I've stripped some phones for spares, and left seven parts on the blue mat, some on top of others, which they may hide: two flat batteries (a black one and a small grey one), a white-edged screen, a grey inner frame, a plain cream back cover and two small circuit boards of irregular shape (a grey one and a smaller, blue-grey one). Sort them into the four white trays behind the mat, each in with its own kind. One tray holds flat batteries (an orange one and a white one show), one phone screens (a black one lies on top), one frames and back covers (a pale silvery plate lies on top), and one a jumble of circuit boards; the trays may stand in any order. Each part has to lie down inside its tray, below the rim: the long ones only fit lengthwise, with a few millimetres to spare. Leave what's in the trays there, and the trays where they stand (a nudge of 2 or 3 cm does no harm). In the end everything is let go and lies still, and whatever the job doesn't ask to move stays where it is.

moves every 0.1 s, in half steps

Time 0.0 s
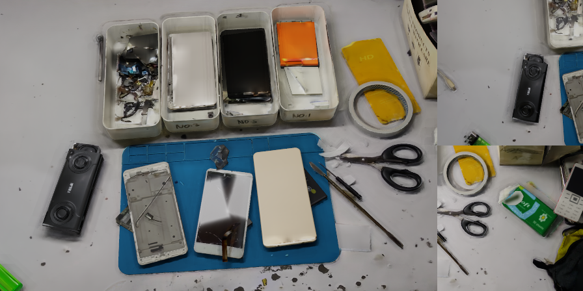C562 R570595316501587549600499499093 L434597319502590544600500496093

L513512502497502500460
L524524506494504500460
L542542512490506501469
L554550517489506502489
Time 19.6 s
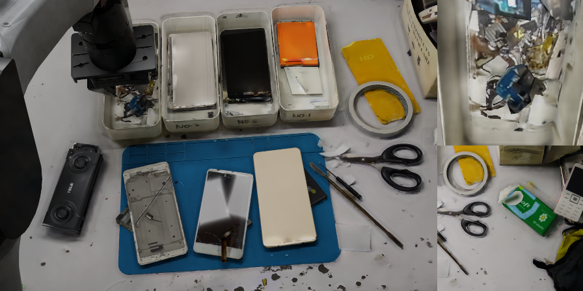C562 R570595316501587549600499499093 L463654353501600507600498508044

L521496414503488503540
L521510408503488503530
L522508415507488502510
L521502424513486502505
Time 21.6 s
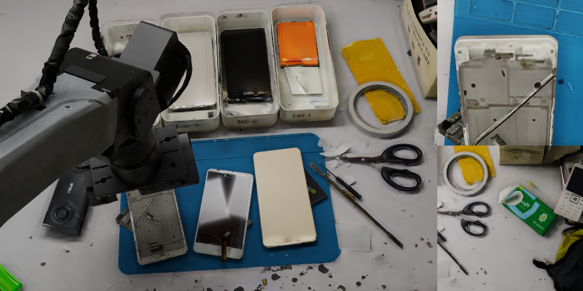C562 R570595316501587549600499499093 L471657320499600509598499520083

L496502493
L496502493
L496500493
L497498497
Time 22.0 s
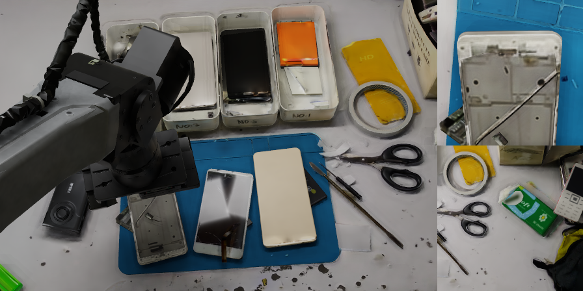C562 R570595316501587549600499499093 L471657319498599510598500520083

hold
hold
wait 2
L498512510
L496520520
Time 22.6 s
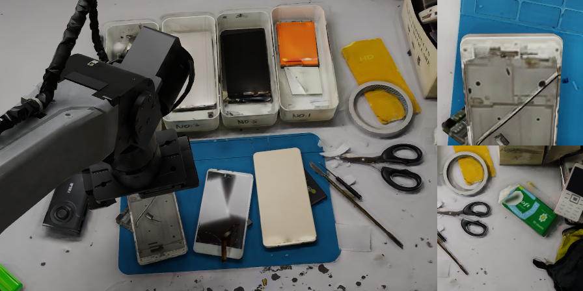C562 R570595316501587549600499499093 L471657320498599511598500520083

L492536531
L490548535
L489550536
L493536529
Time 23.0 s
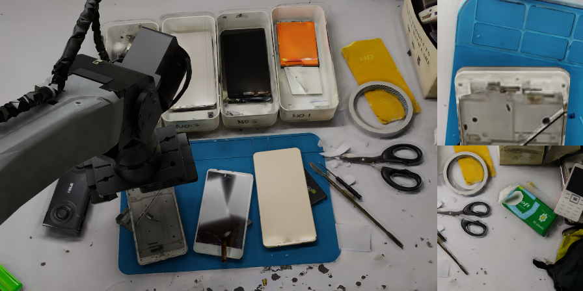C562 R570595316501587549600499499093 L470663323497599511598501521083

L497532521
L497530515
L496532511
L494532505
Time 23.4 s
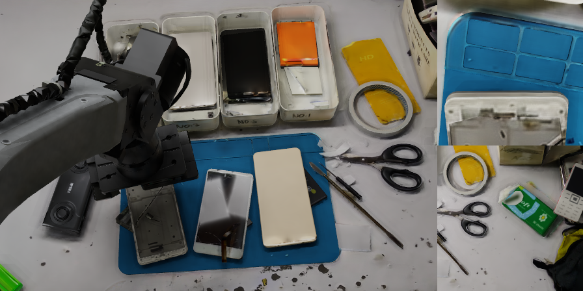C562 R570595316501587549600499499093 L470665326497599512598500521083

L495532504
L497532503
L496534501
L496534501
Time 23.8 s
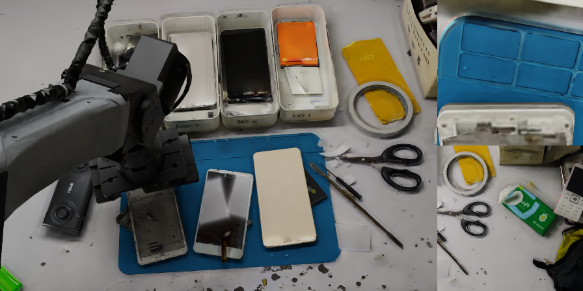C562 R570595316501587549600499499093 L470668326497599512598500521083

L496526501
L496520501
L496516501
L496516498
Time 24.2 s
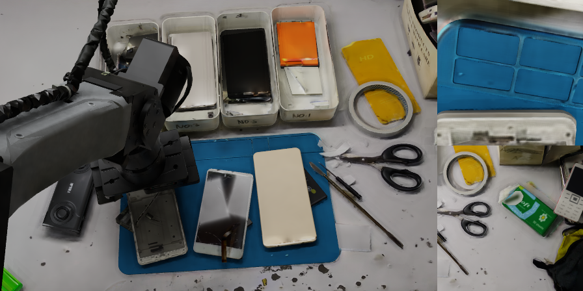C562 R570595316501587549600499499093 L470669326498599513598500521083

L495516497
L495516497
L495514497
L497508497
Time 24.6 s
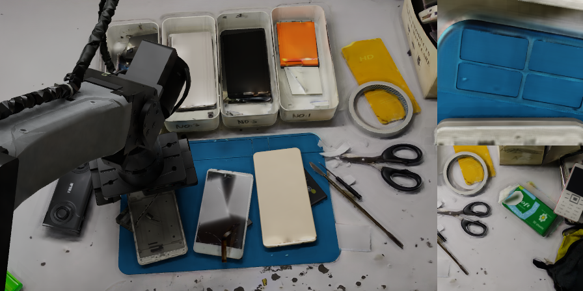C562 R570595316501587549600499499093 L469671326497599511598501520083

hold
hold
hold
L503500500499498498469
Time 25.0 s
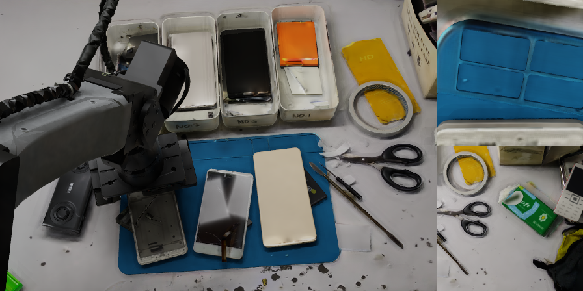C562 R570595316501587549600499499093 L469671326497599511598501520076

L503500500499498498469
L501500502499498498484
L501500502500498500491
L501500502500498500491
L501500502500498500491
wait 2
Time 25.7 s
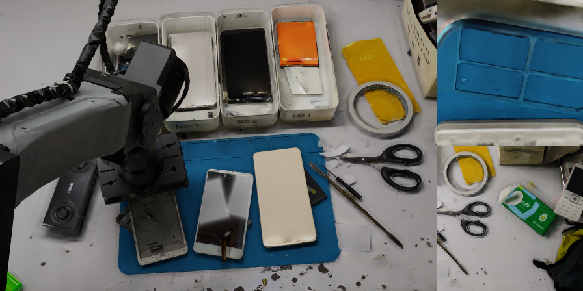C562 R570595316501587549600499499093 L469671326497599511598500520063

hold
hold
L501488502
L501476502
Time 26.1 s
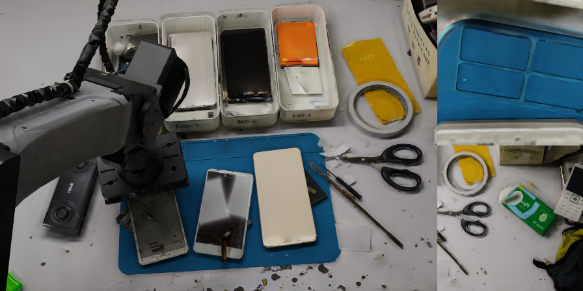C562 R570595316501587549600499499093 L469671326497599510598500521063

L501444502
L503412503
L505388512504504499490
L504372517508504501490
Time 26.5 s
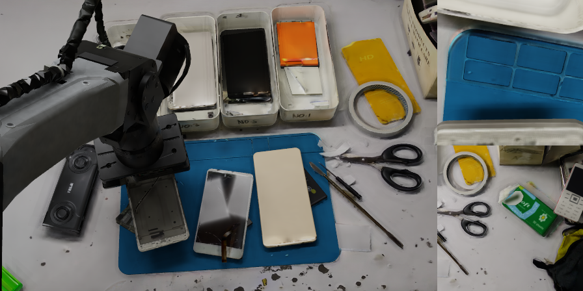C562 R570595316501587549600499499093 L470661329498599511598500521063

L508394538513508502490
L510422549514510504490
L507448552514512507490
L509470563515514511490
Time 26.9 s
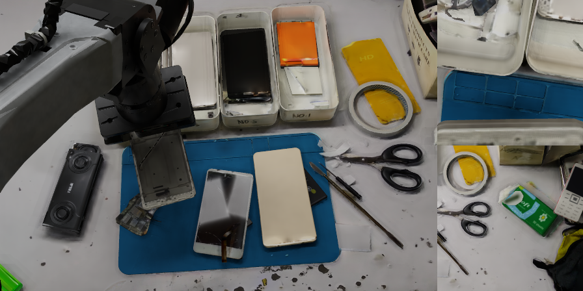C562 R570595316501587549600499499093 L473650338499598519598497519063

L510482573518516511490
L512482579520516511490
L516476589525516510490
L520470597528516508490
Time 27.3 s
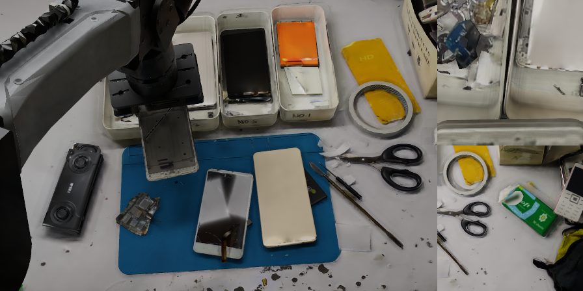C562 R570595316501587549600499499093 L476650348497597523599500513063

L518470595529516507490
L511474572524512506490
L510476560522512507490
L508474556521510506490
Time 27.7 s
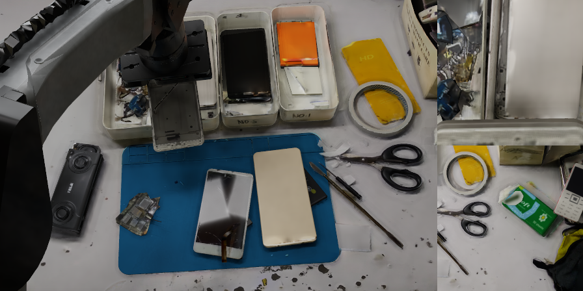C562 R570595316501587549600499499093 L478649357498595531600500508063

L510472557521510506490
L509474553520508504490
L508474546518508506490
L505476540517506504490
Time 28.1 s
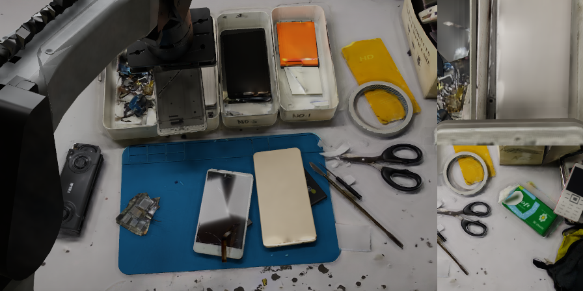C562 R570595316501587549600499499093 L480649363498594535600500506063

L504474539517506504490
L506476537517506504490
L504474539517506504490
L504476536515506503490
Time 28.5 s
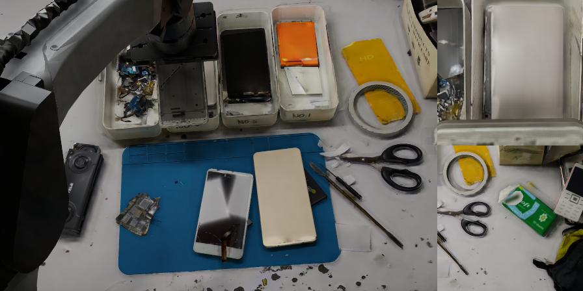C562 R570595316501587549600499499093 L480649365498593537600500504063

L502476530514504504490
L501476526513504502490
L498476523511502504490
L498476520511502504490
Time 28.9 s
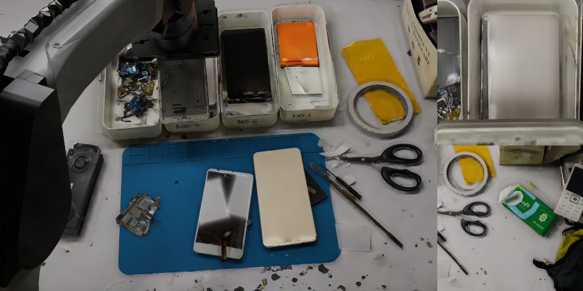C562 R570595316501587549600499499093 L481648367499592538600500503063

L498478520511502504490
L496480517511502504490
L497480515510502502490
L500482513508502501490
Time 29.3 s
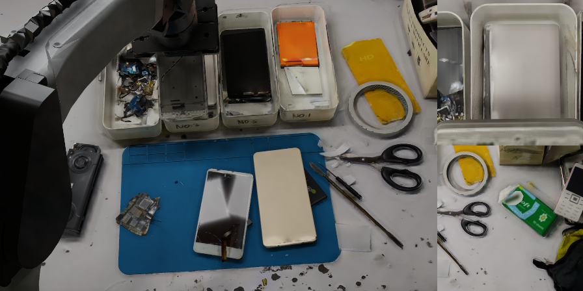C562 R570595316501587549600499499093 L481648368498591540600502502063

L499484508506500500490
L500488506
L501492502
L500494500
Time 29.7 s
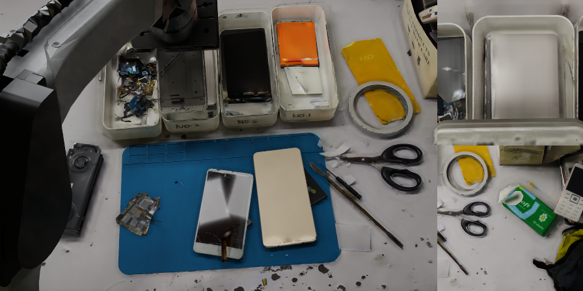C562 R570595316501587549600499499093 L481646369497591542600502502063

L500496497
L500496497
L500496497
L500496497
L500496497
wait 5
L502502509
L504508517
L508520540500502500490
L510538555
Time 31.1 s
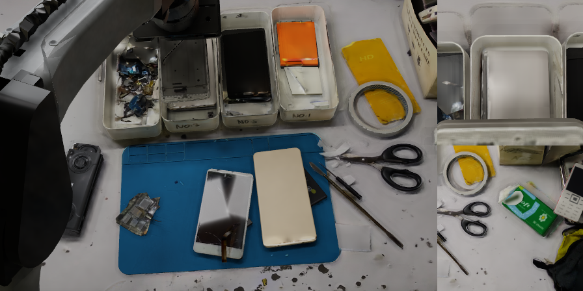C562 R570595316501587549600499499093 L482642373499589546600500502063

L507554544494504502490
L500578524488504505490
L499580511488504505490
L502568511491504502490
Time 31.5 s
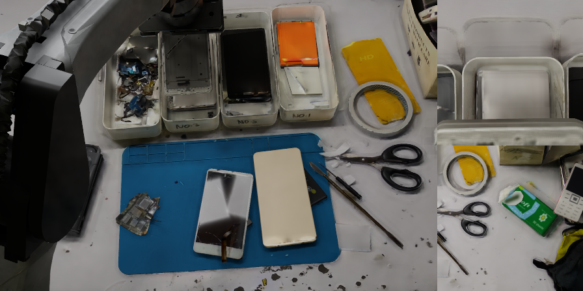C562 R570595316501587549600499499093 L482648377498589545600501502063

L502568511493502501490
L502568509494502500490
L501570504493502501490
L500574500493502501490
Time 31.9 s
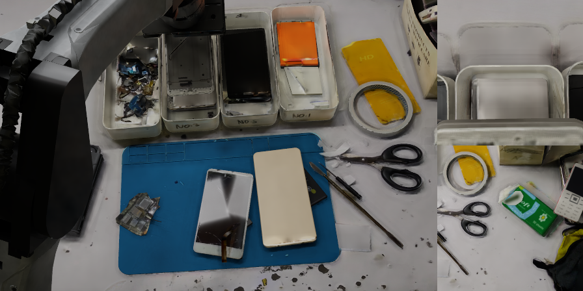C562 R570595316501587549600499499093 L483650379498589546600501502063

L499570498490502501490
L497570497490502501490
L499568498490502501490
L497568497490502501490
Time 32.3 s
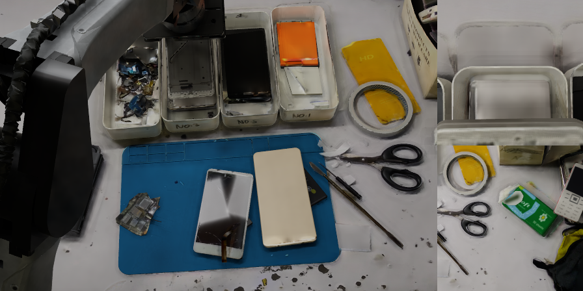C562 R570595316501587549600499499093 L483652379498588547600501502063

L499568496489502502490
L498568494489502502490
L498566494489502502490
L499562493490502501490
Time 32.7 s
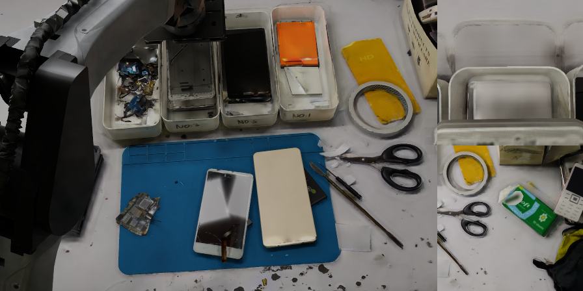C562 R570595316501587549600499499093 L483653379498588547600501502063

L499560493490502501514
L499558493489502502513
L498554494489502502509
L498554494490502501500
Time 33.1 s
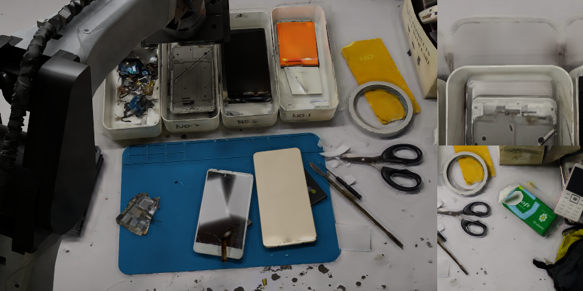C562 R570595316501587549600499499093 L483656379498589546600501502075

L498548494491502502500
L498532494493502501500
L500514497
hold
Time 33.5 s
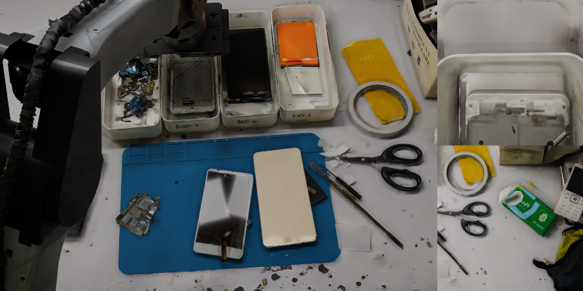C562 R570595316501587549600499499093 L482661378498591542600502501075

hold
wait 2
L502482499497502500500
L500468497494504500500
L505458469490506501500
